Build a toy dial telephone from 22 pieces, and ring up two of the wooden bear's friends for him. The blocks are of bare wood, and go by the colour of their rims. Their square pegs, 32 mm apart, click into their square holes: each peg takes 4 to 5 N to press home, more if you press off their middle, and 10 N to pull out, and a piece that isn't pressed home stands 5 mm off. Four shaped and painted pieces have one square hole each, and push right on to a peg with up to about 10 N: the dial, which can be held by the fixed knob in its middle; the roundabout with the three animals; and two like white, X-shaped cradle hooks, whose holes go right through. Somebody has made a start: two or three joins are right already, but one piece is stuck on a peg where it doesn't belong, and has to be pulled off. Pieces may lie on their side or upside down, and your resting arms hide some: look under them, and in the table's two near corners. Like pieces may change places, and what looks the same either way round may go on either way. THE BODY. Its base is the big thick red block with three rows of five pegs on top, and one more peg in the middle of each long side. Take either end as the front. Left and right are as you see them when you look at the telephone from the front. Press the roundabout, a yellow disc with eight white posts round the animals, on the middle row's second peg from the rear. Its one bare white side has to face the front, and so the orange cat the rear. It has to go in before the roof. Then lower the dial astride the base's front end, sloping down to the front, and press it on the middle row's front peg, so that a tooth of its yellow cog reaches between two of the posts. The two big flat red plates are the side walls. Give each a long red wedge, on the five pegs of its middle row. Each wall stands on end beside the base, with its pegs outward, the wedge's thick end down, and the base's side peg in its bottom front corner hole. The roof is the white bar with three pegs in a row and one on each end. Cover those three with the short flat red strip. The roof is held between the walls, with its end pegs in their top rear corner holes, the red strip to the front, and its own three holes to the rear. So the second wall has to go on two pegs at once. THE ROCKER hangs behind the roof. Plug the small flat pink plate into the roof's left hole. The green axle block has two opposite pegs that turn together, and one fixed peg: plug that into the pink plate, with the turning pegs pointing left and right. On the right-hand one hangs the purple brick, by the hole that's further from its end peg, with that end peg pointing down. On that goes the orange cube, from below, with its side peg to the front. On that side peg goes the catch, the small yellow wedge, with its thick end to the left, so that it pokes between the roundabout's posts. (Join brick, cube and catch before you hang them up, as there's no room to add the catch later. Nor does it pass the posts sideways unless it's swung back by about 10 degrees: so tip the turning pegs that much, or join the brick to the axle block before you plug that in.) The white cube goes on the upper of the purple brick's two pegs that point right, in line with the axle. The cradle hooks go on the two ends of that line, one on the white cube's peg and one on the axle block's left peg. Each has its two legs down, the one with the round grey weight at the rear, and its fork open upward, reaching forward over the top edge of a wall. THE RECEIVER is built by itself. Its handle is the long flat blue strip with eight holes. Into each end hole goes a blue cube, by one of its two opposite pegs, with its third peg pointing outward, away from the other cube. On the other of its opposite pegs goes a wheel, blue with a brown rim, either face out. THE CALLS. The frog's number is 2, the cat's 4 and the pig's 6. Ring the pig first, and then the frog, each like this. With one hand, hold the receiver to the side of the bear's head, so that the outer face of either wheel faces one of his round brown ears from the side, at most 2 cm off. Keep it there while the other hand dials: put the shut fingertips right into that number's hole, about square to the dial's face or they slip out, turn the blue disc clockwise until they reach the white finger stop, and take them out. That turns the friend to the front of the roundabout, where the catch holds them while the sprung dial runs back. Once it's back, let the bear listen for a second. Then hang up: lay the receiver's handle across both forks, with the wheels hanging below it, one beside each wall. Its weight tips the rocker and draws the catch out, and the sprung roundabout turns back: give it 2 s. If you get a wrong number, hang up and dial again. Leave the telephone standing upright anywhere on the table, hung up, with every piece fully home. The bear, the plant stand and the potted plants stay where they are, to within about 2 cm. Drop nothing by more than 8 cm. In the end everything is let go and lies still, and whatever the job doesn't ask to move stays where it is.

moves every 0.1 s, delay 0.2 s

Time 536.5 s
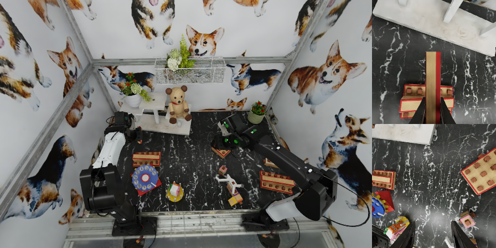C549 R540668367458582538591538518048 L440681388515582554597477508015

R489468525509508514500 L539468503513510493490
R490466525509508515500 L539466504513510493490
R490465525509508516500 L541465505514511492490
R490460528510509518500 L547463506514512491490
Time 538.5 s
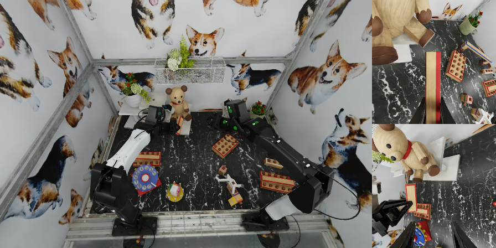C549 R533647385443557559575566509048 L496664389561561550579453461015

R497484508506501505500 L542463500511511490490
R497485508506501505500 L541463498511511489490
R497485508505501505500 L537464498511511489490
R498485507505501504500 L537465498511511490490
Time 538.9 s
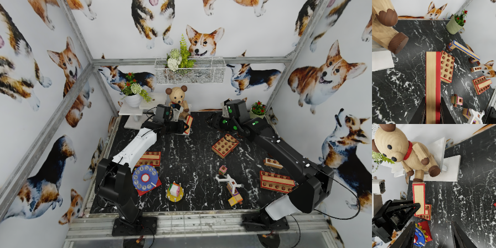C549 R533647385442556560574566510048 L507662389569556545572449453015

R498486507505501504500 L531467498510509491490
R498486507505502504500 L529467496510508491490
R498487507505502504500 L525467497510507491490
R498487507505502504500 L523467497510507491490
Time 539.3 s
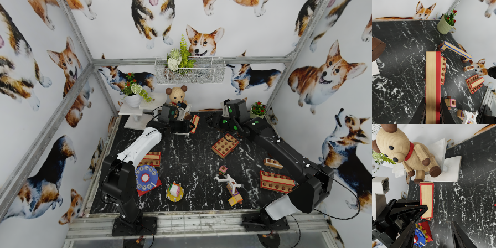C549 R533646385442556560574566510048 L515661388574553541567447448015

R498487507505501504500 L522468498509507492490
R498487507505501504500 L520469497509507492490
R498487507505501504500 L517469498509506493490
R498487507505501504500 L517470497509506493490
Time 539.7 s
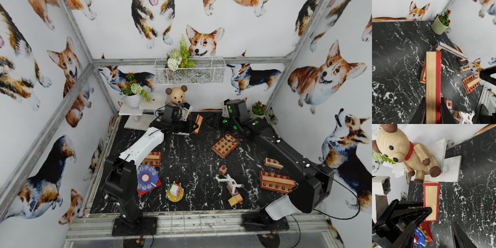C549 R533646385442556560574566510048 L519660388577550539564445446015

R498487507505501504500 L517470497509506493490
R498488506504502504500 L518470496509506493490
R499490506504501503500 L516471496509506493490
R499490505504501503500 L513471497509505493490
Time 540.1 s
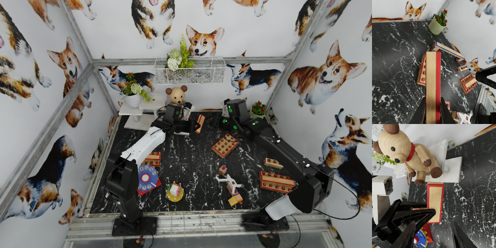C549 R533646386442555560574567511048 L521659387578549538562445444015

R499490505503501503500 L511471498509504493490
R499490505503501503500 L510471499509504494490
R499491505503501503500 L510472498508504494490
R499491505503501503500 L509473498508504494490
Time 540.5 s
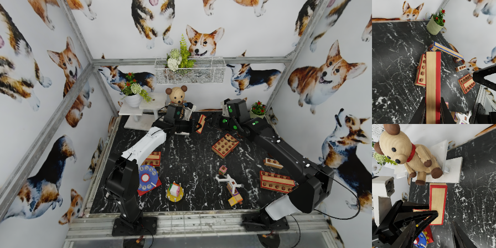C549 R533646386442554560573567511048 L523659387579548537561444443015

R499491505503501503500 L509473498508504494490
R499491505503501503500 L509473498508504494490
R499491505503501503500 L509473498508504494490
R499492504503501502500 L509473498508504494490
R500493503502501502500 L509473498508504495490
R500495502 L508475498508503495490
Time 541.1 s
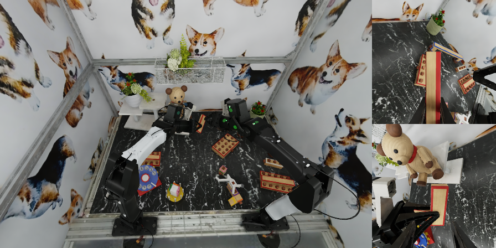C549 R532645386441553561573568511048 L523658387580548537560444443015

R501497502 L506480498506503496490
R501498501 L503486498505502497490
R501498501 L502488497504502498490
R500498501 L502488498504501498490
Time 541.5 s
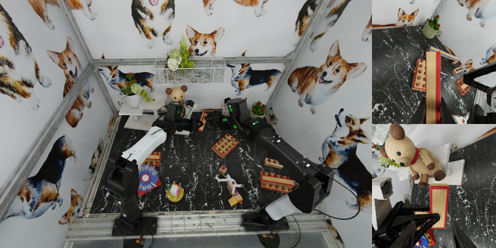C549 R532644387441552562572568512048 L525655387582544537558445440015

L502489498504501498490
L502489498504501498490
L502489498504501498490
L501490497503501499490
L501490497503501499490
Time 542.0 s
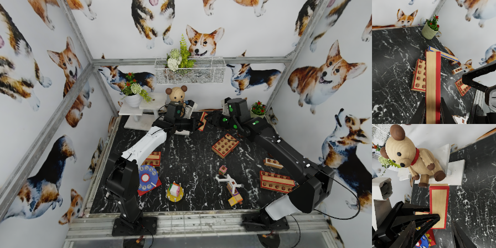C549 R532644387441551562572569512048 L525654387582544537557445439015

L501490497503501499490
L501490497503501499490
L501490497503501499490
L501490497503501499490
L501490497503501499490
L501490498503501499490
L500491498503501499490
L500491498503501499490
L500492498
L500492498
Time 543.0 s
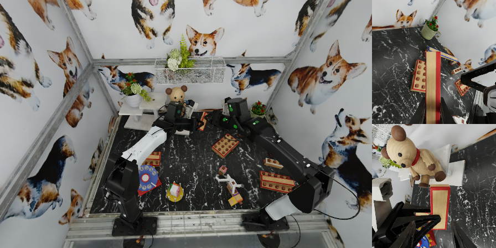C549 R532643387441551562572569512048 L525654387582543537557445439015

L499492498
L499493499
L499494499
L500496500
L500497500
